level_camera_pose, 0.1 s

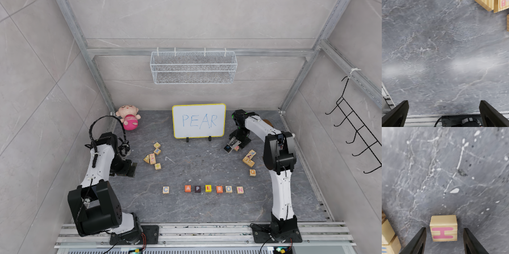R 274 864 563, 1 100 1, -65 0 76, 47. L -306 778 348, 0 100 -1, 100 0 -8, 93. Camera 884, 1 77 63, 100 -1 0
R569716391501600501435500576047 L424694337500600499600500492093

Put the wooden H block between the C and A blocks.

R568723390500600499436501577048
